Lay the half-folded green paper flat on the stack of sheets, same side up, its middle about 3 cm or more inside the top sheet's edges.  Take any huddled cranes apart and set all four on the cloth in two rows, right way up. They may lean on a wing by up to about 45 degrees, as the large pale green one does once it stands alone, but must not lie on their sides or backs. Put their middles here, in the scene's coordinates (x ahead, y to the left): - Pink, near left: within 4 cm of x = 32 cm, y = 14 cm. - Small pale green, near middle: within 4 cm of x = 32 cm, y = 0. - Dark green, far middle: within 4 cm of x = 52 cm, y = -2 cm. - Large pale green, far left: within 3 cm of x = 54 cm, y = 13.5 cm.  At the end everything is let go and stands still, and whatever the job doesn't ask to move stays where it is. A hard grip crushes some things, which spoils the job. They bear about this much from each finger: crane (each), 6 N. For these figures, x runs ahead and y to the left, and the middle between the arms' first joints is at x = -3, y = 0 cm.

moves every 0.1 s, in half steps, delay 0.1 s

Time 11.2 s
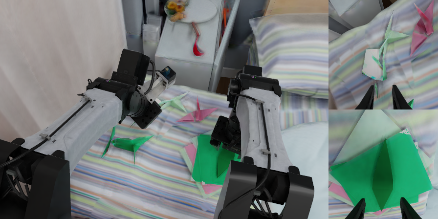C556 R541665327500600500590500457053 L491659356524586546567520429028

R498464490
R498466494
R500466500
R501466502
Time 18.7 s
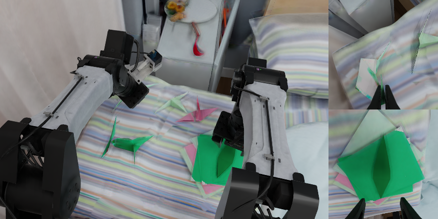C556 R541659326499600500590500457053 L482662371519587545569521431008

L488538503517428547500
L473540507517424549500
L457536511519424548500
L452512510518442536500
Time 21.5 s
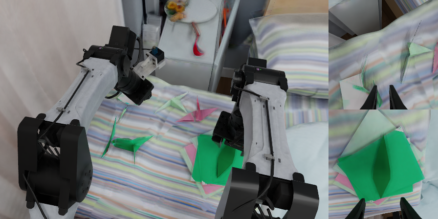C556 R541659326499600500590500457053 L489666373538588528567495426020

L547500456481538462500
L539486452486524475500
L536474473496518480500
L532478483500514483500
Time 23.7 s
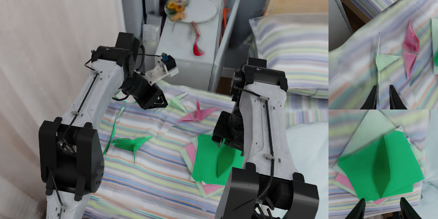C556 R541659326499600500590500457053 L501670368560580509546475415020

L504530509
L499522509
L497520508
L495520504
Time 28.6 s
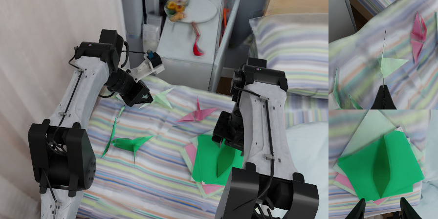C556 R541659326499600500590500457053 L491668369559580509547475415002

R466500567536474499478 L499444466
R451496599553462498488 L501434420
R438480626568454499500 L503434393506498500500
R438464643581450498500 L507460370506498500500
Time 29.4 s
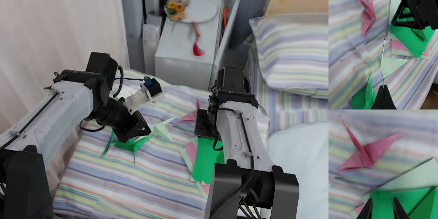C556 R529670345492593535599512490032 L491656333558581507546473416002

R482450580549476498500 L507526381506494500500
R489446560535486497500 L505550416506494500500
R490454540525490499500 L504576451504494499500
R491460532521494498500 L502586488502494499500
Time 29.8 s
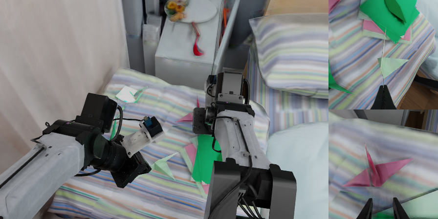C556 R528670353488586549599513502032 L492660312559580509547475415002

R491462527517494500500 L501582504
R493466520514496499500 L505566513
R493472514510496498500 L504560509
R495474509508498499500 L501548504
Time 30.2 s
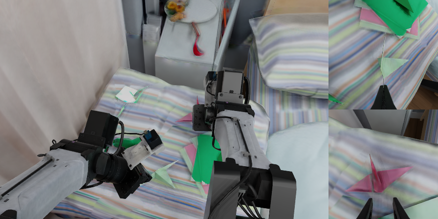C556 R527668355487584553599512505032 L492668311559580512548477415002

R498480505 L500538500494498502500
R501488502 L499532496493498503500
L500532494491498504500
R501504497 L499534492491498504519
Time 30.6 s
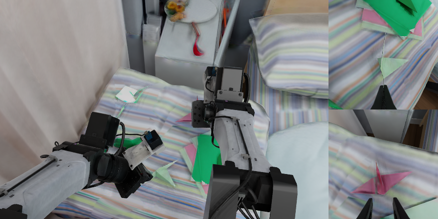C556 R527664357487582556599512506032 L492669312560579513548479415002

R501506497 L499534492491498504519
R501506497 L497528493493498503511
R501504497 L497518493494498502500
R501504497 L499506496
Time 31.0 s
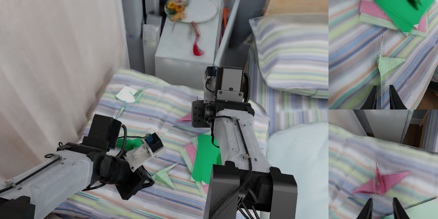C556 R527664357487582556599512506032 L492673311558580511548477416020

R501504497
R501504497 L492490497
R501504497 L485480495
R501504497 L471458492
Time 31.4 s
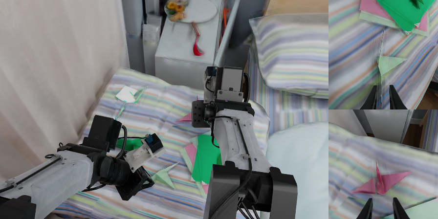C556 R527664357487582556599512506032 L492673311558581511549476416020

R501504497 L460436490
R501504497 L439394494505484502540
R501504497 L431364495509470505540
L423346490507458512540
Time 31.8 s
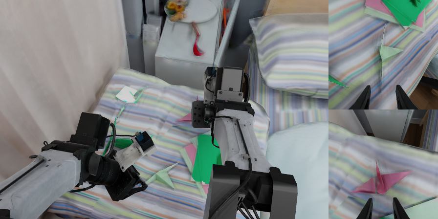C556 R527665357487582556599512506032 L485666309556582513553476419049

L415344486504448516535
L408352480498442518525
L403360472494438517508
L403362467492436518500
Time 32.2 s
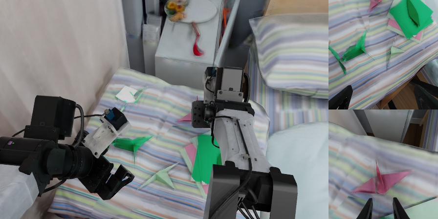C556 R527665357487582556599512506032 L474641310546583532572486432093

L402362466492436518500
L404364463493436520500
L403366461493436520500
L413386459494442517500
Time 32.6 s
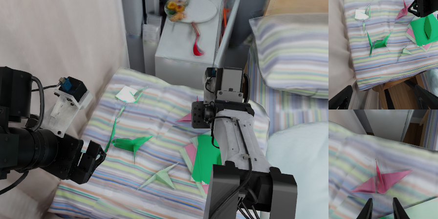C556 R527665356487582556599512506032 L461618309527585544590494457093

L422408460493450514500
L445456466488466509500
L466486473487478505500
L480500478491488504500
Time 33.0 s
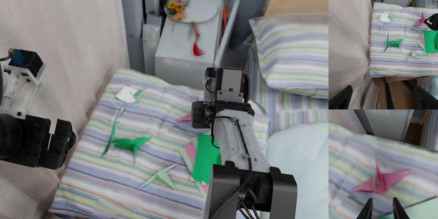C556 R527665356487582556599512506032 L452604307512586549597499477093

L485494484497492503500
L487488490501494502500
L490486491
L491486493
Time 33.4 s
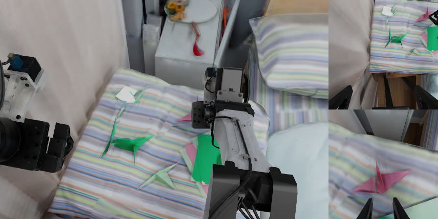C556 R527665356487582556599512506032 L450605305510589545598499480093

L494488496
L497492497
L499494498
L501494497
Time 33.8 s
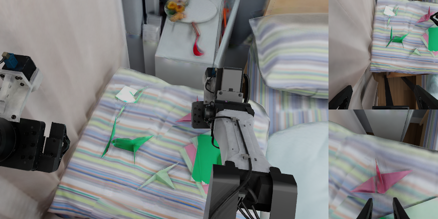C556 R527665356487582556599512506032 L449604305509589546598500481093

L502496499
hold
hold
hold
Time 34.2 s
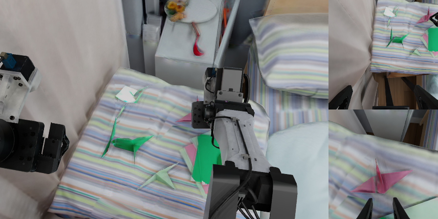C556 R527665356487582556599512506032 L449604304509588547598500481093

hold
R497506510497500499500
R494512517496500500500
R493520524
R488530529
R485540521492500501500
R482542520494500500500
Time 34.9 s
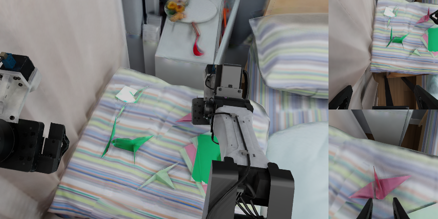C556 R527666359488582556599511505032 L449604304509588547598500481093

R487534520
R490528517
R492520518
R493514516
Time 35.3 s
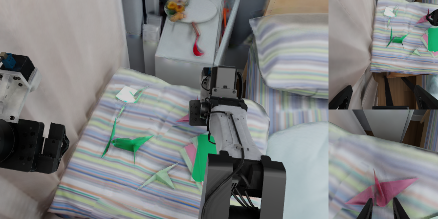C556 R526670360488584554599511505032 L449604304509588547598500481093

R493510516
R493508514
R493508514
R493510514
R494510511
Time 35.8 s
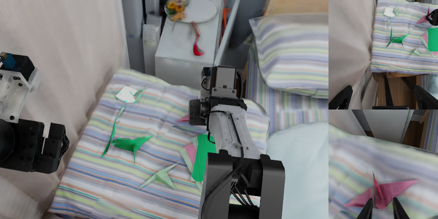C556 R526671361488583554599511505032 L449604304509588547598500481093

R495508504
R496502501
hold
hold
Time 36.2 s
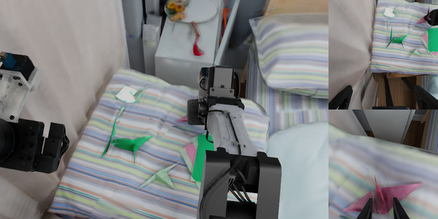C556 R525672362488583554599511505032 L449604304509588547598500481093

hold
R500502500
R502504499
R501504497
R501506497
R500506496498500501482
R500506496498500501482
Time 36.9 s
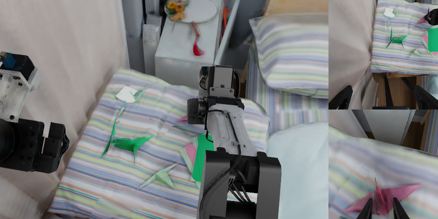C556 R525671363488583555599511505027 L449604304509588547598500481093

R500506496498500501491
R500508496
R500506496
R500506496
R500506496
R500506496
R497496493
R492484490
R479470480
R467458472
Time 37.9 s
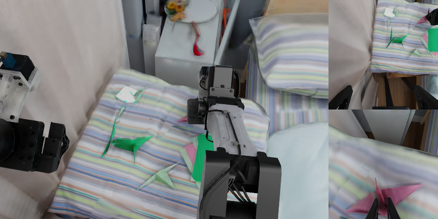C556 R525671363488583555599511505015 L449604304509588547598500481093

R470458473
R479460480
R494460491
R503462492
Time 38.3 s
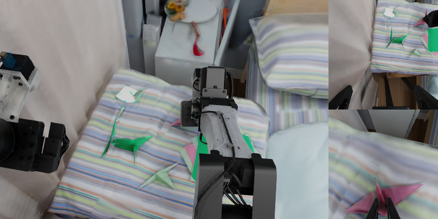C556 R520671360487584552599512506015 L449604304509588547598500481093

R504462494
R504460494
R504464499
R502474499
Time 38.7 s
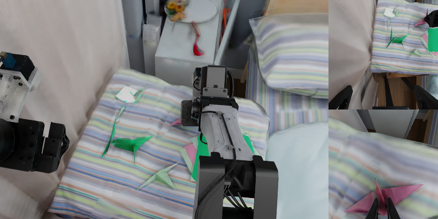C556 R520668359487584553599512505015 L449604304509588547598500481093

R502494499
R501508497
R501510497
R501508497
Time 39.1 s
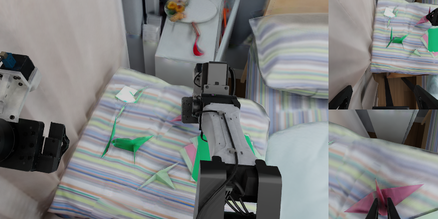C556 R521665359488583554599511505015 L449604304509588547598500481093

R500508500
R500508500
R500506500
R500506500
R500506500
R500506500
R500506500
R500504500
R500504500
R501504502
R501504502
R501504502
hold
R482478488 L499476503506500500500
R466454475 L500452504514500499500
R439424449 L501426504521500498500
R411388434 L503414501524500495500
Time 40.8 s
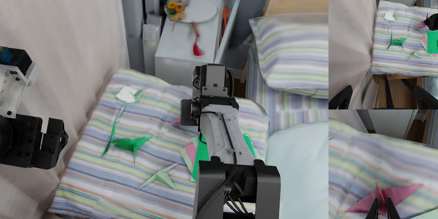C556 R519666357488585552599512504015 L449600306509586551598501481093

R392380422511498500500 L504418499521500494500
R385396417511500500500 L503428497519502493500
R385440406506504500500 L502458495508500493500
R386470408504506499500 L503482492
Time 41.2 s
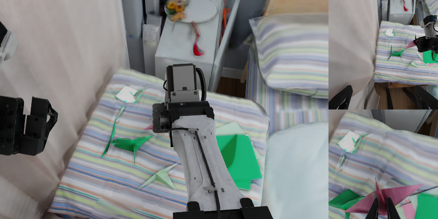C556 R500652344485583554599512509015 L449586307510577563598503482093

R388482409504508499500 L503500492
R389476415508510499500 L503502492
R390468423513510501500 L503500492
R391466425514512503500 L503498492
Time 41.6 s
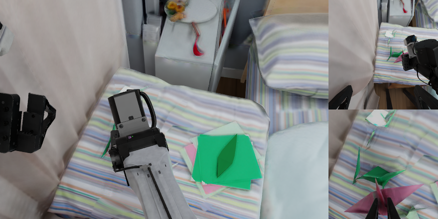C556 R479654327486585550599510511015 L450585307510577562598502482093

R402496438514512503500 L502498493
R415524450514514503500 L500496496
R454556475512514502500 L501496497
R478572500512514502500
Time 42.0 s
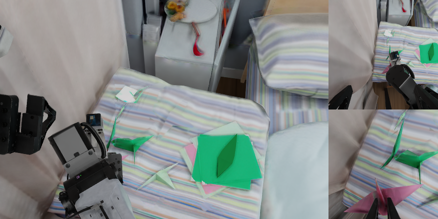C556 R461657314485584552599510512015 L450585306511578562598500482093

R494568517512512502500
R500554522512510502500
R496526523512506504500
R494512524513504506500
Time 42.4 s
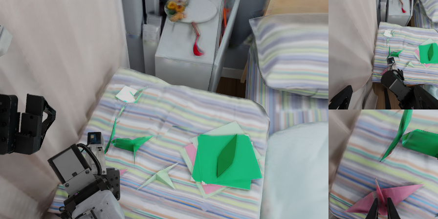C556 R460670313489584553599509508015 L450585306512578562598500482093

R497502519510504504500
R499498513507504502500
R501496508506502500500
R503498507
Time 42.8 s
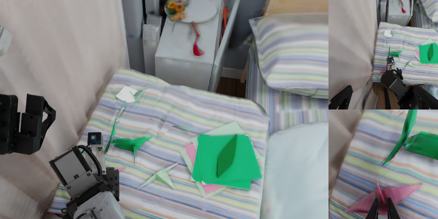C556 R459671315487582556599511508015 L450585306512578562598500482093

R505498507504502499517
R504498505504502499517
R503498503503502497509
hold
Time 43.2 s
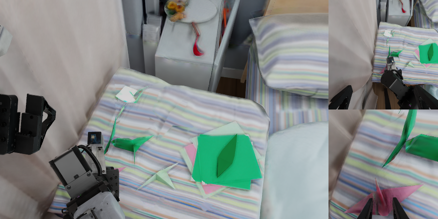C556 R459671315487581557599511507031 L450585306512578562598500482093

R503500503
hold
R502492493
R503480486
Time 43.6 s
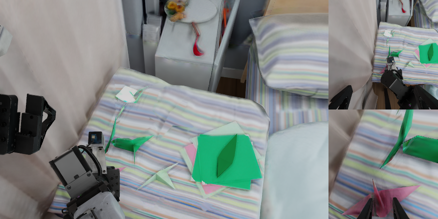C556 R460671316488581558599510507031 L450585306512578562598500482093

R511464478
R518446474
R539426484502498493500
R563418496502498484500
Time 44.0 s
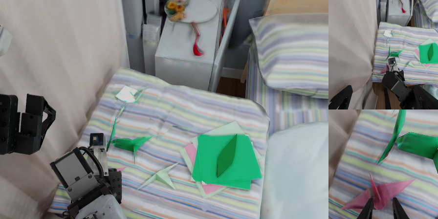C556 R462668314489581557599509506031 L450585306512578562598500482093

R591436518499496470491
R609448541500496461491
R585476550500492461495
R555500547500490463500
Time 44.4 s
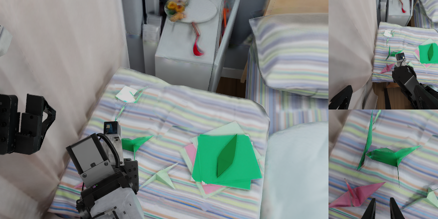C556 R476661318500582557600497504023 L450585306512578562598500482093

R524512529498488473500
R507508512498490484500
R502488510502492493500
R497480510503494497500
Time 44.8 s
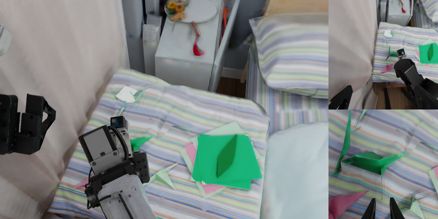C556 R481664321509583556599485507023 L450585306512578562598500482093

R496480510
R495480509
R496482506
R499490503
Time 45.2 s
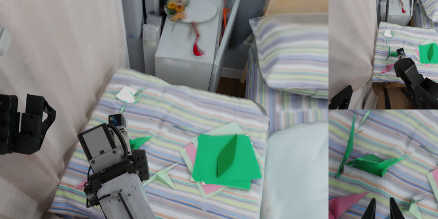C556 R480663322509582557598484509023 L450585306512578562598500482093

R500494500
R500494500
R500494500
R500494500
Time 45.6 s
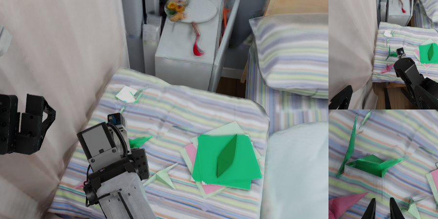C556 R480663322509582557598483510023 L450585306512578562598500482093

R498494501
R498494501
R498494501
R498494501
R500496500
hold
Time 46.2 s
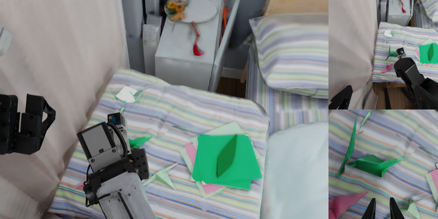C556 R480662322509582557598483510023 L450585306512578562598500482093

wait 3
R499510509
R500520517
R500528526
R500538532
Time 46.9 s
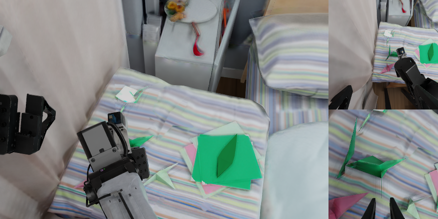C556 R481662323508581558598483509023 L450585306512578562598500482093

R499548530
R498550527
R496544523
R494538522
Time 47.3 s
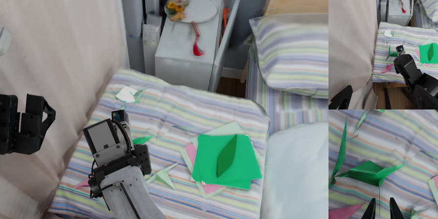C556 R482666327510581557598483508023 L450585306512578562598500482093

R494530517
R494524511
R494522507
R495522504
